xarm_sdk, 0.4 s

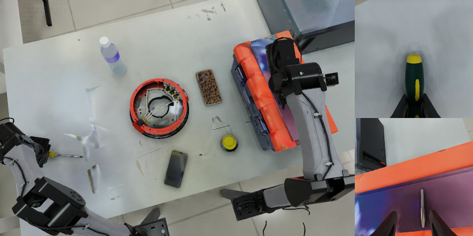R 328 -368 252, 10 -61 -78, -96 15 -24, 46. L 383 514 14, 8 19 -98, 93 -38 0, 19. Camera 153 49 949, 24 -7 -97, -26 -97 0
right.set_servo_cartesian([328.4, -367.5, 251.7, -163.1, -35.0, -108.5])
right.set_gripper_position(428)
left.set_servo_cartesian([383.4, 513.9, 14.0, 179.8, -12.1, 68.0])
left.set_gripper_position(175)

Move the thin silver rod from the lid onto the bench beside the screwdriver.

right.set_servo_cartesian([325.9, -369.1, 231.4, -168.4, -34.4, -104.8])
right.set_gripper_position(426)
left.set_servo_cartesian([378.9, 507.9, 39.6, 180.3, -10.8, 67.5])
left.set_gripper_position(0)
